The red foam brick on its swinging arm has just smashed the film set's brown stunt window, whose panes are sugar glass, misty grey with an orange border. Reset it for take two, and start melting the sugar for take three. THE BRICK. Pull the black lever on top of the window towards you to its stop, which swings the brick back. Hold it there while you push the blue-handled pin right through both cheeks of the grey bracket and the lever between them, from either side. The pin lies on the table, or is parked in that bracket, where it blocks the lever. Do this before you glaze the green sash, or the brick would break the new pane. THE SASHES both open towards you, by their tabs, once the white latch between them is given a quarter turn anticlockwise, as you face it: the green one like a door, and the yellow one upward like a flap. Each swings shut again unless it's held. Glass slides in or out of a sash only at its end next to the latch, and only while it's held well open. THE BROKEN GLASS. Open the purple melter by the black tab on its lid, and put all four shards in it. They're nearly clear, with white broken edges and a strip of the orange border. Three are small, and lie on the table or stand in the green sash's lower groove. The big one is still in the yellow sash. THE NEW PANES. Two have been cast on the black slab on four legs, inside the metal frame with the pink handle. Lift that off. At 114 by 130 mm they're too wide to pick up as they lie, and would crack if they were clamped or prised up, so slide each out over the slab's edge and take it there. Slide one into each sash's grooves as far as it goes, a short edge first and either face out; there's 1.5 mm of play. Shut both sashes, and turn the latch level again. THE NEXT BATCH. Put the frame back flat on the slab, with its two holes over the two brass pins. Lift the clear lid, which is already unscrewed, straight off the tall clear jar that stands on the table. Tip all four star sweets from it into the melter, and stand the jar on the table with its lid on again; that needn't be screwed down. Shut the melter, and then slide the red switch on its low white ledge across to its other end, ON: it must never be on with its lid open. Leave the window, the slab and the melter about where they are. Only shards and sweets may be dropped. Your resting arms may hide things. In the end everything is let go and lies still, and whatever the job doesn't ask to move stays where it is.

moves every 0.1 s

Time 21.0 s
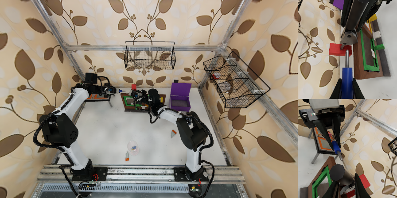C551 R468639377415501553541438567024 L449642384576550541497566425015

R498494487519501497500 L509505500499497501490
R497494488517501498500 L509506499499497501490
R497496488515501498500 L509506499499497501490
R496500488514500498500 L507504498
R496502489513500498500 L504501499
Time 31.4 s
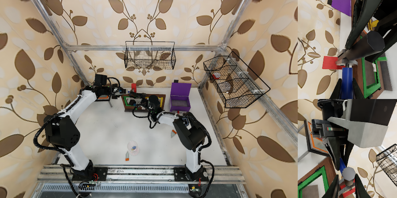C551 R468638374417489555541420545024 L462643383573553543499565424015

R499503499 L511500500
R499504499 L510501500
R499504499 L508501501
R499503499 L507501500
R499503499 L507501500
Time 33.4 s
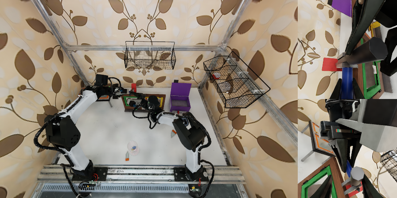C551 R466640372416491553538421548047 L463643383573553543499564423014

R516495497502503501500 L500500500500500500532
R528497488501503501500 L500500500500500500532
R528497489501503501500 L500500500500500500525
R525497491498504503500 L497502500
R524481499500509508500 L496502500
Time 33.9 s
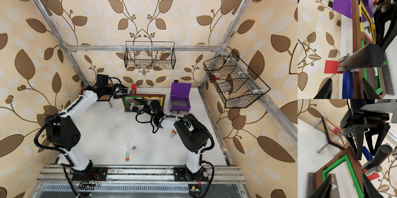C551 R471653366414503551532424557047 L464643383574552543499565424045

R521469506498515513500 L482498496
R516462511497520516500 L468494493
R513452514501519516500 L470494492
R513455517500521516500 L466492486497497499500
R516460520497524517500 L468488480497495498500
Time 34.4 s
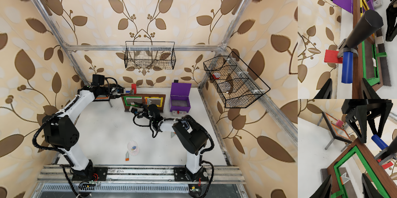C551 R470659363419509558540436565047 L457644383572553544501563423045

R515464521494527518500 L469489473495489495500
R514468521493528518500 L469489472494484493500
R515471523492529519500 L472492474493479492500
R516473525492531519500 L472493480494477492500
R515475527493532520500 L470494484494474492500
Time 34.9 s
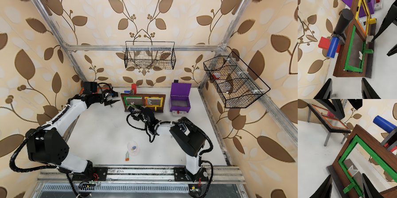C551 R468664363433517572559453566047 L449645372568553552520554418045

R513477528494533520500 L467495486494473492500
R512478528495534520500 L466495487493472492500
R513477528496535521500 L466495487493472492500
R513476528497535522500 L466496486493471492500
R513477527499536522500 L466498484493471493500
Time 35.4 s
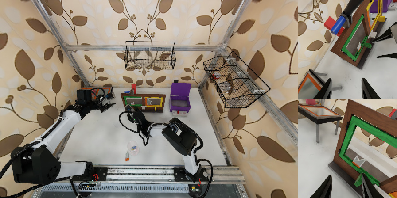C551 R466672365453525585579470553047 L440646364555553564549542424045

R514479527500537522500 L466499484493471493500
R513481525502537522500 L465499484493471493500
R514482524504538522500 L464501484492471493500
R514482523505538522500 L463502483492471493500
R514482522507538522500 L464504481491471492500
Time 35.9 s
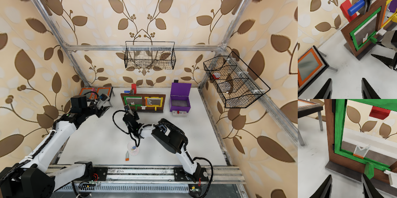C551 R463681368479528594595483527047 L431647358539555574574530439045

R514482521509539522500 L464507478490471492500
R516476519510531518500 L464509477489471493500
R518470516510524515500 L464510476488471493500
R520464515510518512500 L464510476488471493500
R517461516511515512500 L464511474488471493500
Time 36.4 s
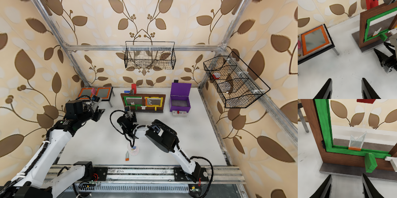C551 R464686369496527596599490507047 L422648350522560577591515462045

R513460515511513511500 L466512475488472494500
R512460515511512511500 L468511476489475495500
R511460515511511510500 L472510479491478496500
R511461515511511510500 L477508483493483498500
R511461515511511510500 L480507485494486498500
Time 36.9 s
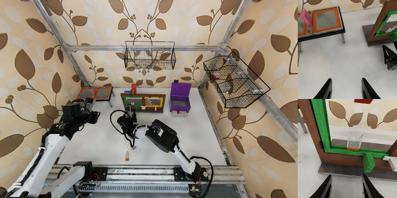C551 R464685369497527596599490506047 L415651345510566574598505483045

R511461515511511510500 L481506486495487499500
R511461515511511510500 L481505486495488499500
R510461515511511510500 L482504486495488500500
R509463514510509510500 L482504486495488500500
R507470510508507508500 L482503486496489500500
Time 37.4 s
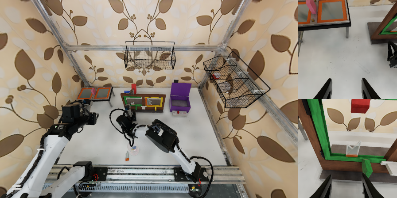C551 R464681370499523597600494502047 L412653342505570571600501493045

R508476508506506506500 L484501488497490500500
R509477508506506506500 L486500490498492501500
R508477508506506506500 L489500492498494502500
R508477508506506506500 L489499493499496502500
R508477508506506506500 L490499494499496503500
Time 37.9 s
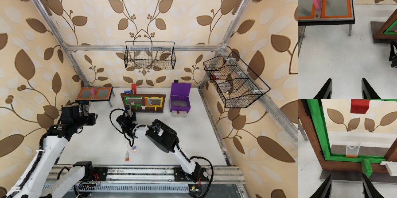C551 R464681370500523597600494502047 L411653341503571570600499497045

R508477508506506506500 L490498494499497503500
R508477508506506506500 L491498494499497503500
R507479507505505506500 L491498494500497503500
R505483505504504504500 L491498495500497503500
R502487502503502503500 L491498495500497503500
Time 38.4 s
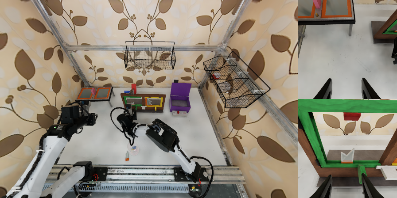C551 R466678372504519598600497497047 L411653340502571570600499498045

R500489500502501502500 L491498495500497503500
R500490500 L491498495500497503500
R499491500 L491498495500497503500
R499491500 L492499495500497502500
R499491499 L494500496
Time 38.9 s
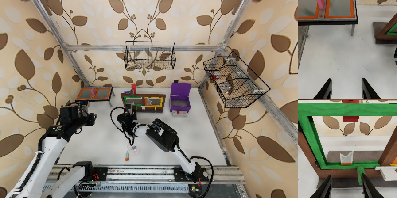C551 R466678372504519598600497496047 L409652340500571571600500500045

R499492499 L497501497
R499492499 L498502498
R499492499 L498502499
R499492499 L498502499
R499492499 L499502499
R499492499 L499502499
R499492500 L499502499
R499493500 L499502499
R500494500 L499502499
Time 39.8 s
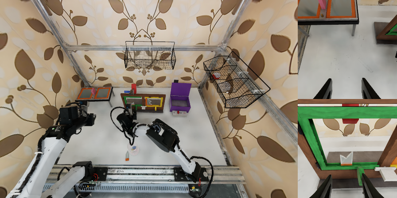C551 R466677372504518598600498496047 L409652339499571571600501501045

R500495500 L499502499
R500496500 L499502499
R499496509 L500502499
R500496518500500502500
R499497525
R500505527
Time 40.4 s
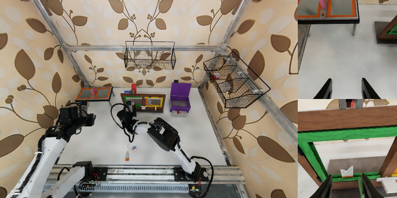C551 R466670378506515599600504493047 L408653339499571570600501501045

R499517523497497497500
R497529518495496494500
R495535512494496493500
R494534508494496493500
R494529504495496493495
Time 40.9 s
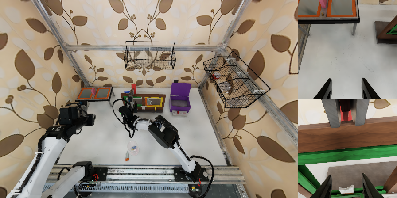C551 R467670384506515599600506493046 L408653339499571570600501501045

R495527502495497494495
R496527502495497494494
R497527502495497494494
R497528501495497494494
R497528501495497494494
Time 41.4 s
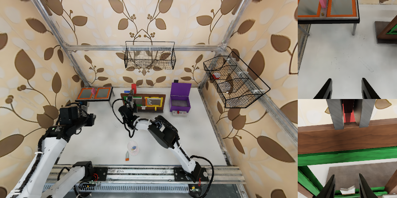C551 R467669384505515599600505494035 L408653339499571570600501501045

R497528501495497494494
R497528501496498494494
R497528501496498494494
R497528501496498494494
R497527501496498495494
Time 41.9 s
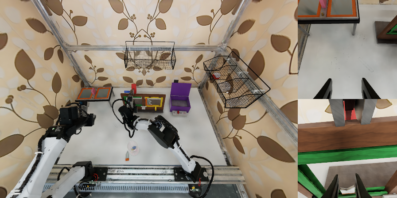C551 R467670384505515599600504494024 L408653339499571570600501501045

R498526501496498495494
R498523501496498496494
R498523500496498495494
R498523500496498495494
R498523500496498495494
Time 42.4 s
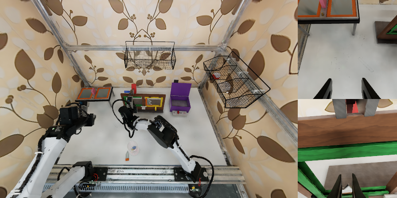C551 R466671384505515599600504494014 L408653339499571570600501501045

R499521500496498496495
R499519500496498496495
R499519500496498496495
R499518500496498496495
R499519500496498496495
